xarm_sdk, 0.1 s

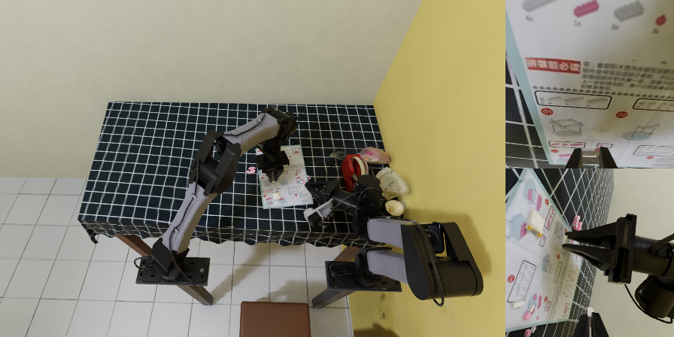R 247 -127 96, 55 79 -28, 16 22 96, 4. L 310 -17 31, -28 -7 -96, 23 -97 0, 15. Camera -174 30 879, 52 2 -85, 3 -100 -1
right.set_servo_cartesian([246.9, -127.1, 96.1, 106.0, -0.4, 145.0])
right.set_gripper_position(33)
left.set_servo_cartesian([309.8, -16.6, 30.6, 179.9, 17.0, 13.4])
left.set_gripper_position(138)

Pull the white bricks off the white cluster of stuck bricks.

right.set_servo_cartesian([247.0, -127.2, 96.1, 106.0, -0.4, 145.0])
right.set_gripper_position(13)
left.set_servo_cartesian([308.6, -15.4, 19.8, 180.6, 17.3, 13.7])
left.set_gripper_position(120)
